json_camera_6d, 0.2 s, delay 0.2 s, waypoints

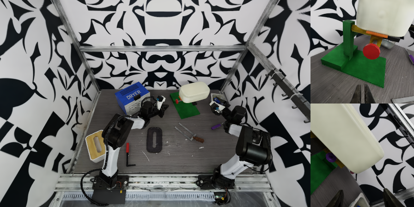R 401 -17 897, -40 -67 62, 54 -72 -43, 60. L 84 19 948, 81 -33 49, 59 54 -60, 7. Camera 894, 0 -62 -78
{"right": {"position": [0.401, -0.017, 0.897], "rotation": [-0.739, -0.166, -0.653, 0.541, -0.723, -0.429], "gripper": 0.060}, "left": {"position": [0.084, 0.019, 0.948], "rotation": [0.068, -0.771, -0.633, 0.587, 0.544, -0.600], "gripper": 0.007}}

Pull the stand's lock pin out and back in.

{"right": {"position": [0.440, -0.028, 0.926], "rotation": [-0.257, -0.618, -0.744, 0.831, -0.533, 0.156], "gripper": 0.041}, "left": {"position": [0.120, 0.021, 0.921], "rotation": [-0.409, -0.823, -0.394, 0.697, -0.003, -0.717], "gripper": 0.023}}
